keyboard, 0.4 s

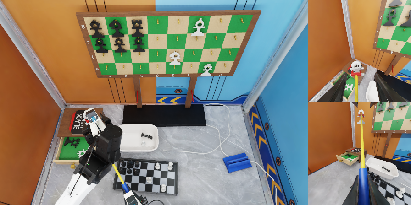R -121 904 196, -52 1 85, 85 -3 52, 18. L -238 696 400, -52 18 84, 85 2 52, 62. Camera 1129, -1 82 57, 100 1 0

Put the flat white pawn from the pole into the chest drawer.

R> x18 L> a8 f3 w7 i1 e1 l1
